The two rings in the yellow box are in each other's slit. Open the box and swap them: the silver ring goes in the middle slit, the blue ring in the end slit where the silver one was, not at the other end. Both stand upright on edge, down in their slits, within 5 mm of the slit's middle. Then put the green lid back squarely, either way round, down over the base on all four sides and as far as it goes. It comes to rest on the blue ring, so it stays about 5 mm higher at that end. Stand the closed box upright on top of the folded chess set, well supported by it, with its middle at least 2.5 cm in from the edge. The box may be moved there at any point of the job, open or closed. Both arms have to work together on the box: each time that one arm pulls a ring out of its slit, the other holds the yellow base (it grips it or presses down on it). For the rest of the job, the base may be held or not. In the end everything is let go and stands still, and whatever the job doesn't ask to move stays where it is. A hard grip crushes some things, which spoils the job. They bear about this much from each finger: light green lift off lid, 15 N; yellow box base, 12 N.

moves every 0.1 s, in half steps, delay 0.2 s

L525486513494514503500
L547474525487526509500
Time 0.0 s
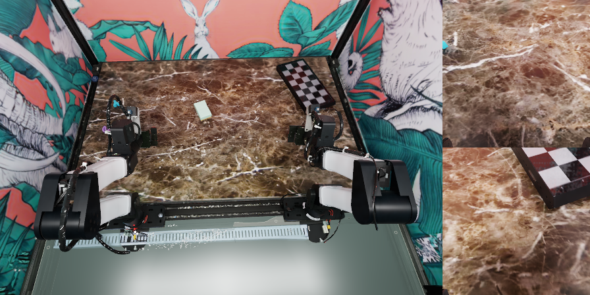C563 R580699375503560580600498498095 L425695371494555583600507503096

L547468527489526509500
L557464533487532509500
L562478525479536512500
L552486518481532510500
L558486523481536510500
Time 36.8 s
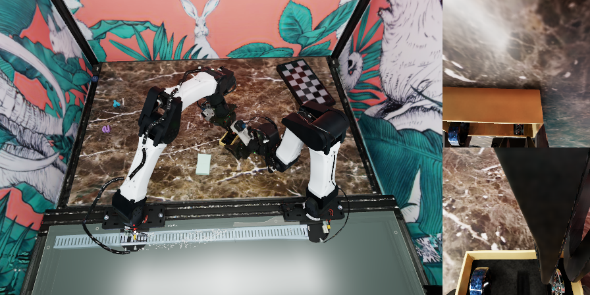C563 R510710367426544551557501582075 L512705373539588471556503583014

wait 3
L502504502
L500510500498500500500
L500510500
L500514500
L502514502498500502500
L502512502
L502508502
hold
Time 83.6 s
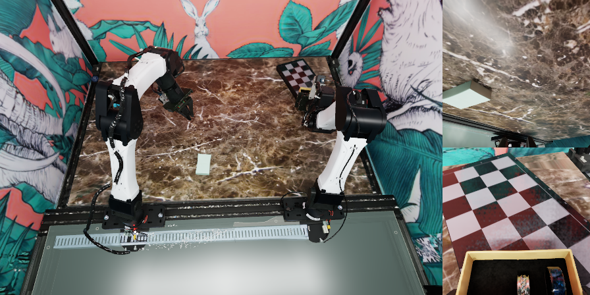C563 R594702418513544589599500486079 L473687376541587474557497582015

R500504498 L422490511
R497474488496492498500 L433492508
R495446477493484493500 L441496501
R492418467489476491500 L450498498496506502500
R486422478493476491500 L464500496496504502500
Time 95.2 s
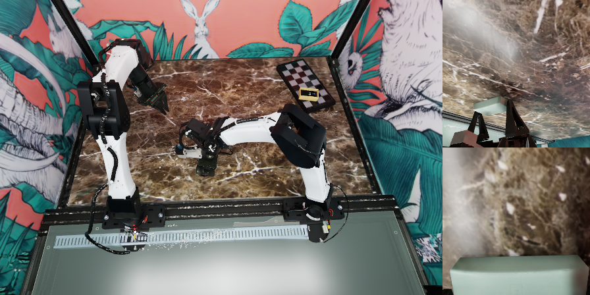C563 R484712340475597502509501600080 L450684380542587474557497582015

R500496500
R500496500
R511476493496500496500
R521456488495500489500
R509418495498500496500
R489382505503500506500
R479394510505500513500
R485424508505500511500
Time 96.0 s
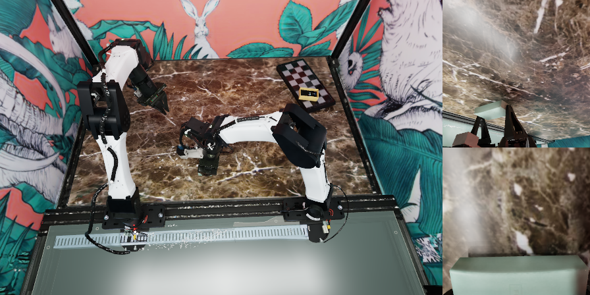C563 R486708339480598499509503600080 L450684380542587474556497582015

R498464502
R504484498
R500482500
R496482504
R494482503
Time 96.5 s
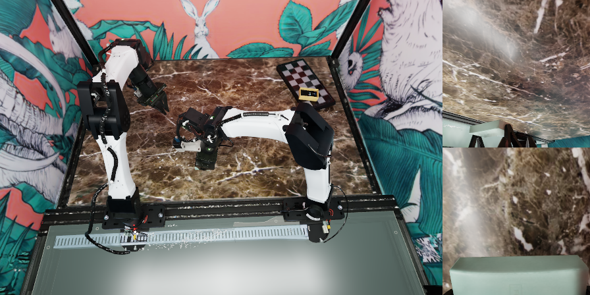C563 R485699340477597500509502600080 L450684380542587474556497582015

R492482503
R494482503
R496486504
R498492502
hold
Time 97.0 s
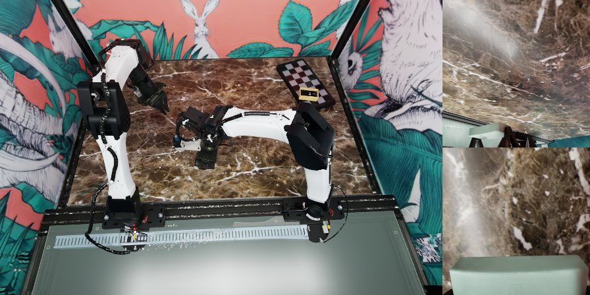C563 R484698340476597501509501600080 L450684380542587474556497582015

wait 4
R512498519500508498500
R524492539500518498500
R534488554502526496500
R541484567502530496500
R542478573504532496500
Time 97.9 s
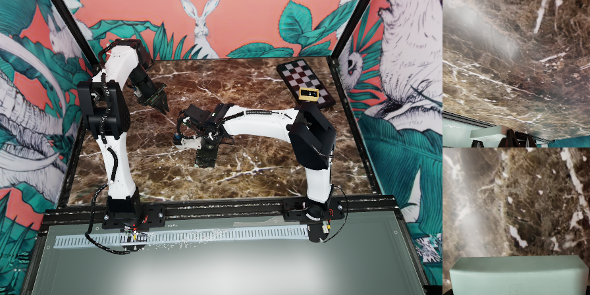C563 R485696342476597502512501599080 L450684380542587474556497582015

R543474579506534497500
R547474584506536497500
R538480559506526497500
R540482557506526497500
R546482559504526496500
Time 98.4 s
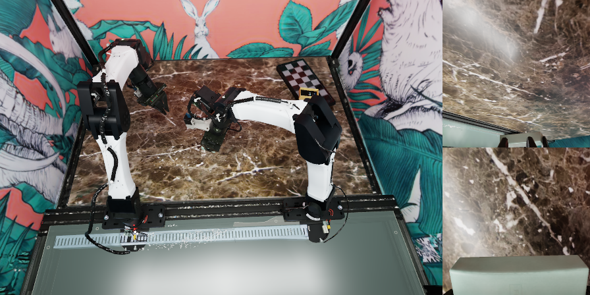C563 R493693357477597508533500595080 L450684380542587474556497582015

R552476572506530497500
R544480559506526497500
R546482558506526497500
R550482556505528494500
R557476567506530497500
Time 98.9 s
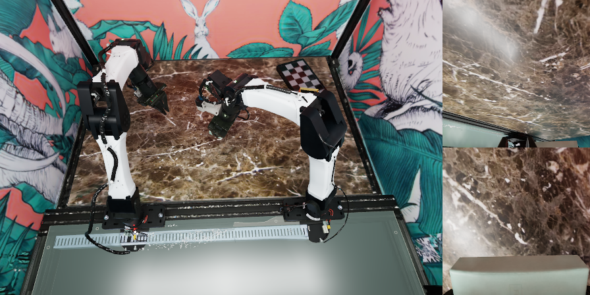C563 R501689368479597513548498588080 L450684380542587474556497582015

R548482558506526497500
R554488556504526496500
R556490555505528494500
R561486565506532497500
R550490554506526497500
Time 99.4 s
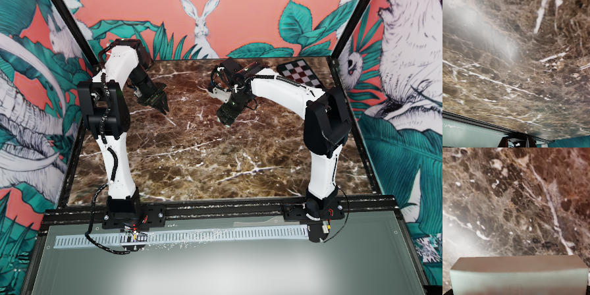C563 R509685379482597518562497579080 L450684380542587474556497582015

R556498553505526494500
R561504551505528494500
R570504558505532494500
R559508549505526494500
R563506551505528494500
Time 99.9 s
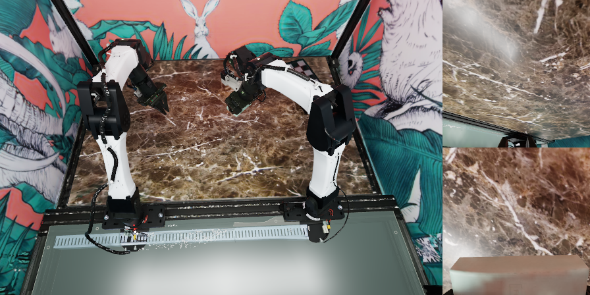C563 R519682388484596523574496567079 L450684380542587474556497582015

R565510552505528494500
R572510558504532496500
R561512549503526494500
R565516548503526494500
R569522546501528494500
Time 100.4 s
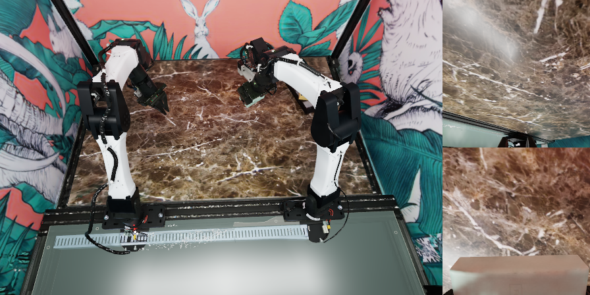C563 R531681397489595528585494553079 L450684380542587474556497582015

R579526547501530494500
R568524542501526494500
R570522540503526494500
R572520542503528494500
R581520547503532494500
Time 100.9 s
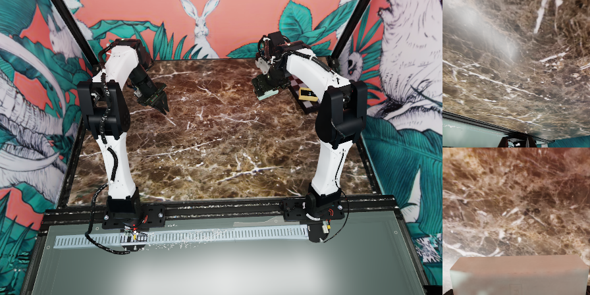C563 R545680404494595531592494538079 L450684380542587474556497582015

R568522542503526494500
R574524537503526492500
R577524535501528494500
R588524538503532494500
R573524532501526494500
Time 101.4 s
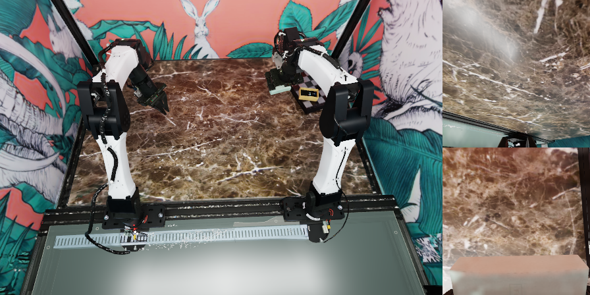C563 R557680409499594533597493522079 L450684380542587474556497582015

R577524527501526494500
R579520527503526494500
R592520526503530494500
R578522525503526494500
R579522529503526492500
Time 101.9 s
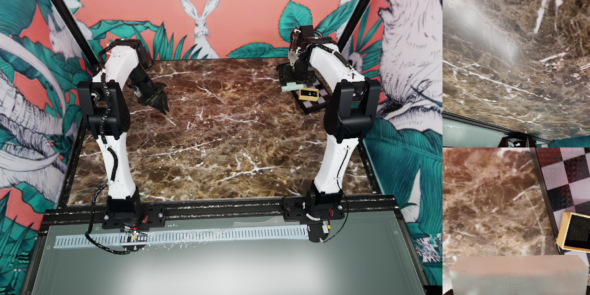C563 R571680413504594534600493506079 L450684380542587474556497582015

R581522531505526492500
R585520536507528495500
R569520528505522494500
R553536526503516494500
R534550522503510494500
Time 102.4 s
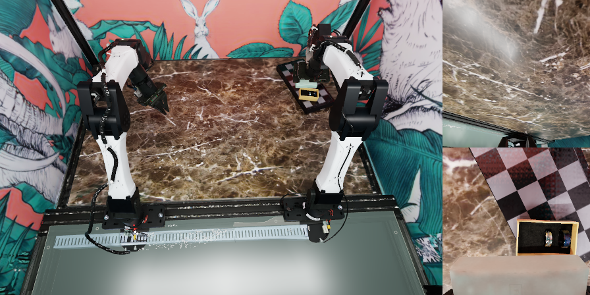C563 R586680416510593535599493490079 L450684380542587474556497582015

R526560521503508494500
R524564517501508494500
R521562508497506494500
R520558504495506493500
R518556498492504495500
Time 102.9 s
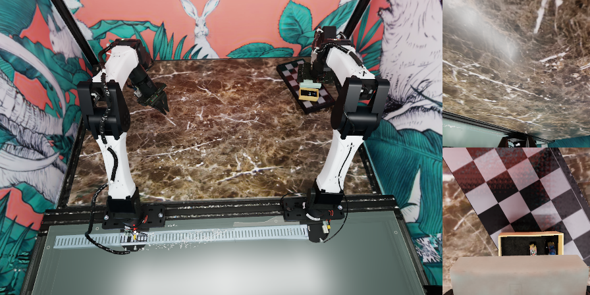C563 R590684418512592537599493486079 L450684380542587474556497582015

R517556496492504495500
R517558494491504495500
R515558494491504495500
R515554494491504495500
R515550496492504495500
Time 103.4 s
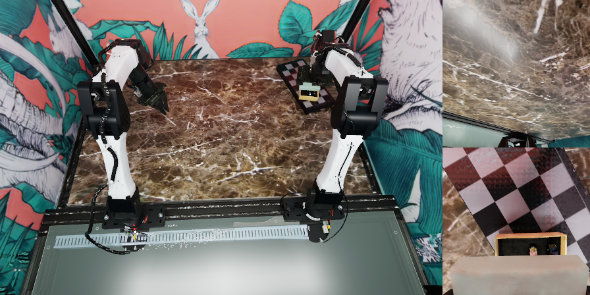C563 R590687418512592536599493485079 L450684380542587474556497582015

R515544496492504495500
R516542498494504495500
R516540498494504495500
R516540498492504495500
R514540498492504495500
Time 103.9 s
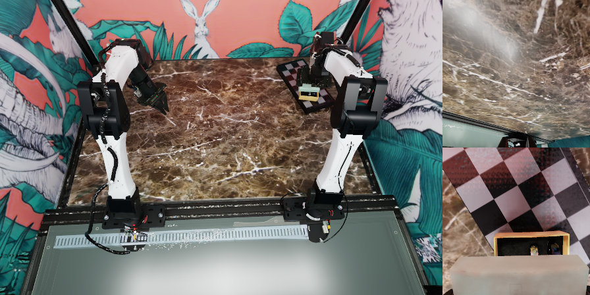C563 R590689418512593536599493485079 L450684380542587474556497582015

R512534497494504495500
R508522497
R506506499
R504496504
R502496502
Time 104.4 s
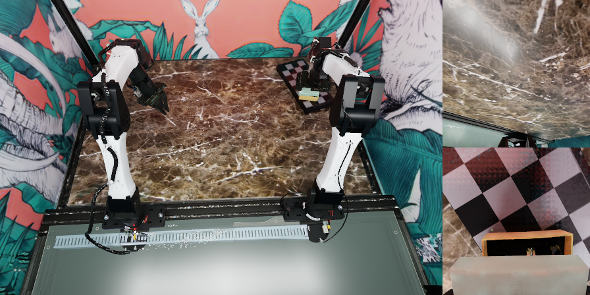C563 R592694417514594532598490484079 L450684380542587474556497582015

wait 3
R500502500500498500500
R502508502
R502510502498498500500
R502514500
R500518500
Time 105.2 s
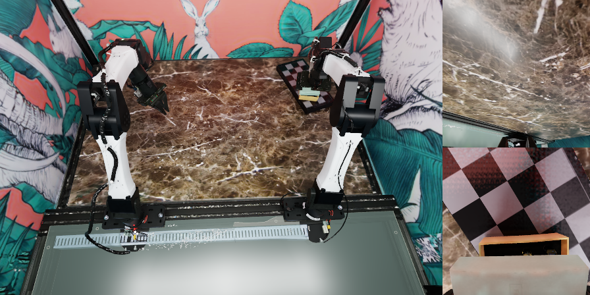C563 R592694418515593533598490483079 L450684380542587474556497582015

R500518500496496502500
R498520500496496502500
R498520498494496501500
R496520500496496502500
R496518500496496502500
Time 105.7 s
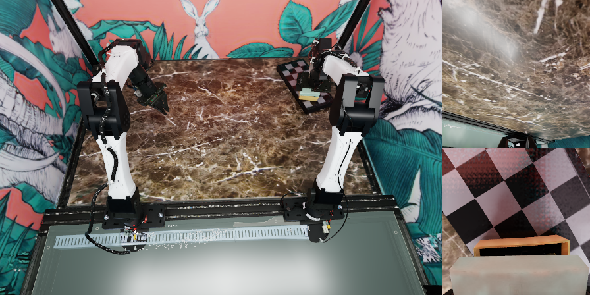C563 R593696418515593532598490483079 L450684380542587474556497582015

R496516500
R496518500
R496520500496496502500
R496522500494496501500
R496522500494496501500
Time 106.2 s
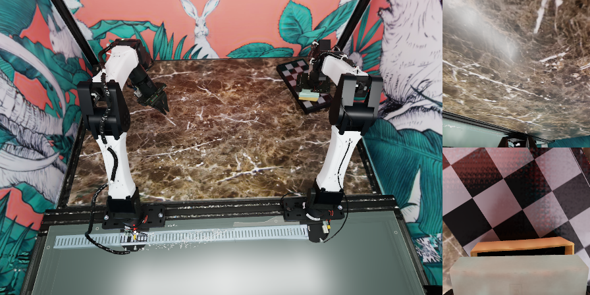C563 R593698418515594531598490483079 L450684380542587474556497582015

R500500500500500500500
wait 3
R500500504500496500500
R499498508502494500500
R499498510504494500500
R501496512504496500500
R501498512504496500500
R501500510504494500500
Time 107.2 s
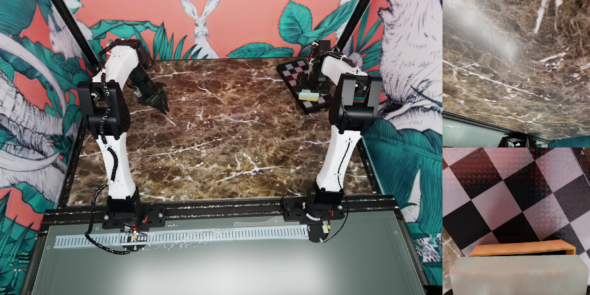C563 R593698418515594532598490483079 L450684380542587474556497582015

R505500511504494500500
R509502509502494500500
R509504505
R508504503500494502500
R504506504500494504500
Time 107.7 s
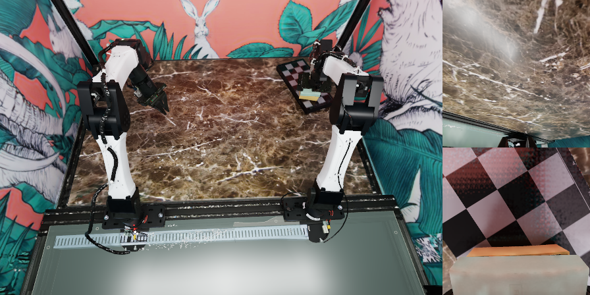C563 R595698420516593534598490483079 L450684380542587474556497582015

R502508504499494506500
R502512504499494508500
R502512504501494508500
R502512504499494508500
R500512504499494506500
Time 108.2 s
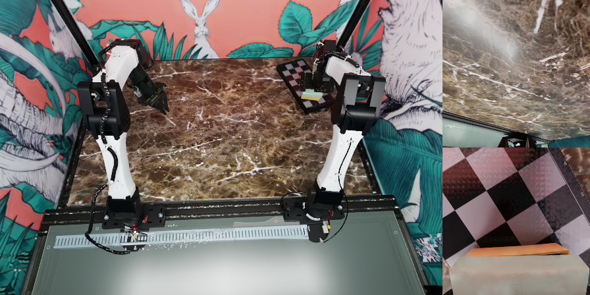C563 R597698420514593534598491483079 L450684380542587474556497582015

R496516502498494504500
R494516501498494504500
R492516499494494503500
R492518495491494505500
R493518493487494505500
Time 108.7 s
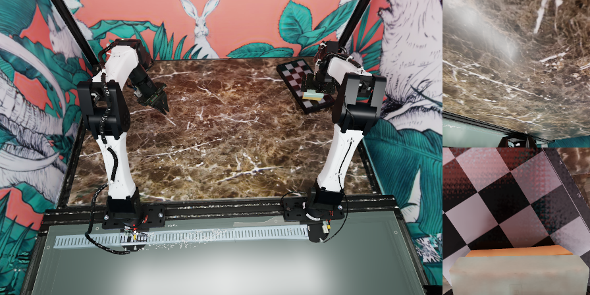C563 R599700420513593533598492482079 L450684380542587474556497582015

R491520493483494506500
R492520497483494504500
R492520503485494504500
R492518503487494505500
R492516501492494503500
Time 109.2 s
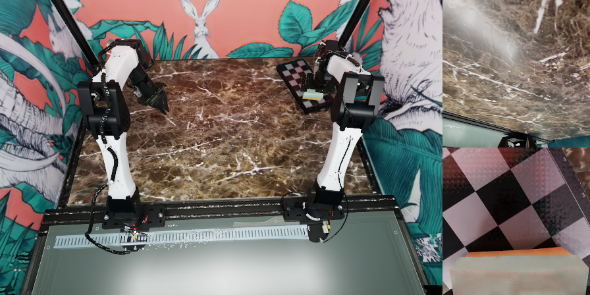C563 R599701420513595529598492483079 L450684380542587474556497582015

R492516497494494503500
R492514495494494503500
R491514495494494503500
R492514495494494503500
R492512495494496503500
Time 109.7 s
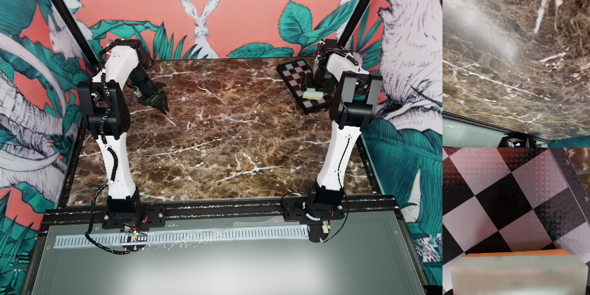C563 R599701421513595527598492483079 L450684380542587474556497582015

R492512495496496504500
R492510495
R492508495
R492508495
R494508495
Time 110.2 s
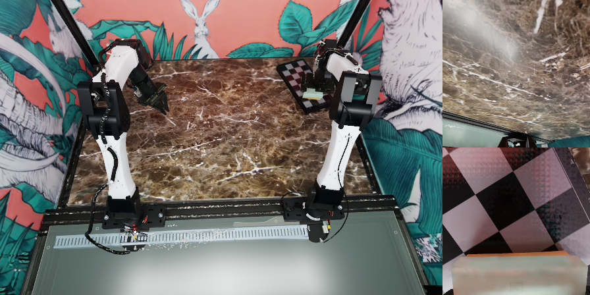C563 R599702421512596526598492485079 L450684380542587474556497582015

R496508496
R497506494
R496506496
R497504494498500502518
R499502494498500502518
R500496496498500500511
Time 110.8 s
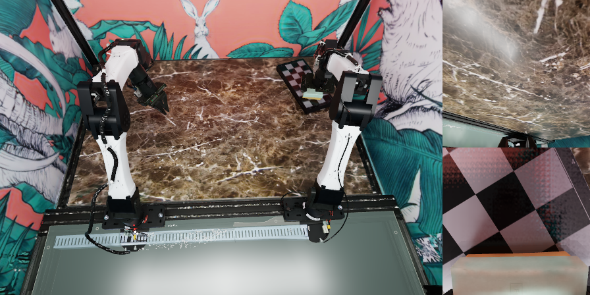C563 R599702421511596526599493485082 L450684380542587474556497582015

R505478507504502496500
R506438505505502494500
R504398502507502495500
R501364492509502493500
R496342485513502493500
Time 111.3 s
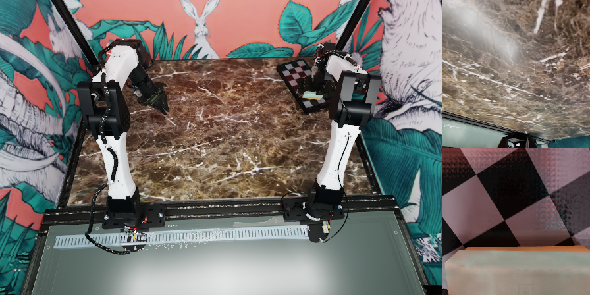C563 R597704418508598521599495486095 L450684380542587474556497582015

R496364483513502493500
R499386494515502492500
R502414504517502492500
R505434509515504492500
R507436513517504492500
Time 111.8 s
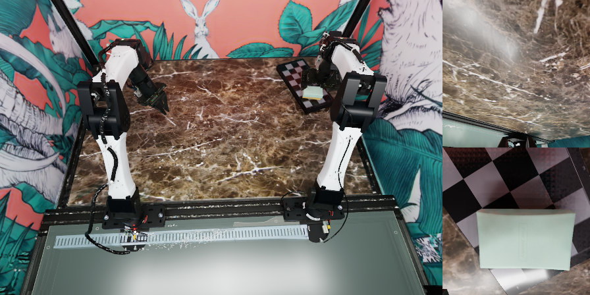C563 R596692415507598518599495487095 L450684380542587474556497582015

R506434515517504492500
R504436517517502494500
R506446515515504494500
R507472507509504495500
R506498501
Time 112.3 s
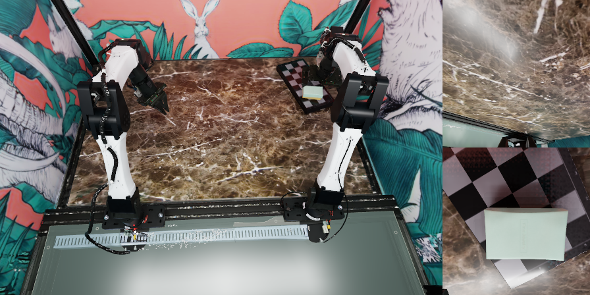C563 R596684416509597524599495487095 L450684380542587474556497582015

R502512500
R500514500
R500514500
R500514500
R500514500
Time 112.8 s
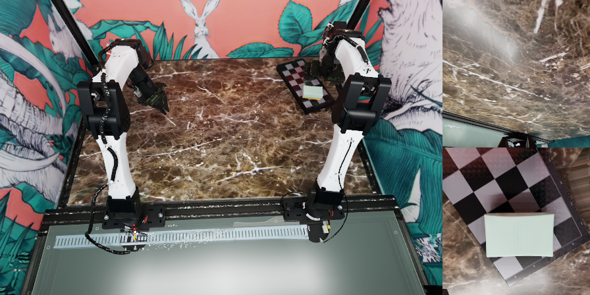C563 R597682416511596526599493485095 L450684380542587474556497582015

R500514500
R500514500
R500512500
R500512500
R500510500
R500504500
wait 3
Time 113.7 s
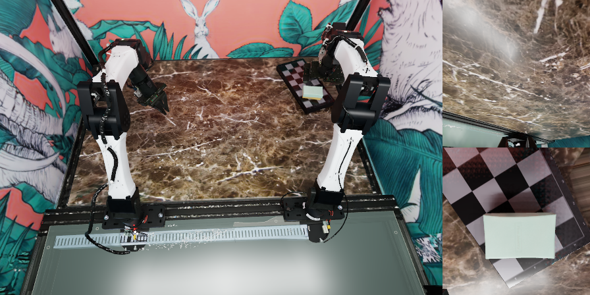C563 R597683416511596525599493485095 L450684380542587474556497582015

hold
hold
hold
hold
hold
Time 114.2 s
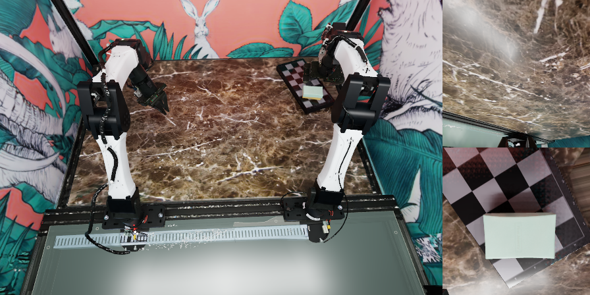C563 R597683416511596525599493485095 L450684380542587474556497582015

hold
hold
hold
hold
hold
